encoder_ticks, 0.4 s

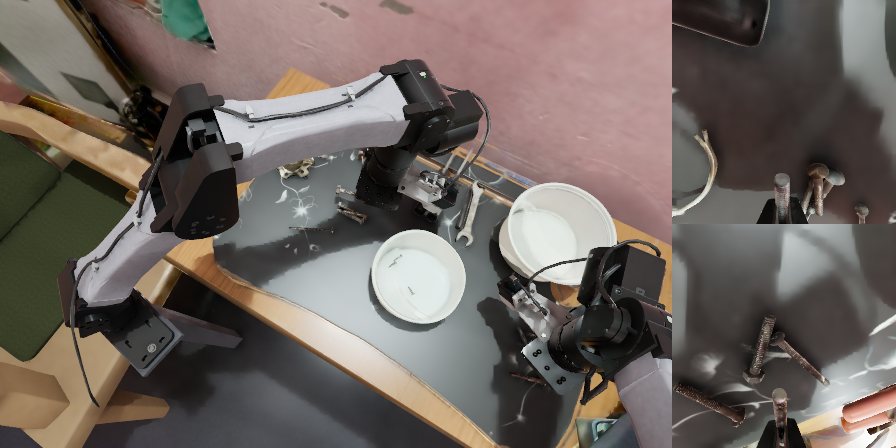R joints 15 113 83 -57 15 -58, 377 -246 46, 12 -22 -97, 95 -27 18, 5. L joints -27 141 131 -84 -2 39, 409 111 40, -7 8 -99, -92 -40 3, 6. Camera 165 -11 619, 27 22 -94, 64 -77 0
2222,3330,2998,1403,2218,1385,5,1740,3657,3533,1089,2029,2494,6

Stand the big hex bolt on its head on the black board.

2179,3127,2778,1630,2151,1527,0,1779,3497,3484,1135,2193,2563,0
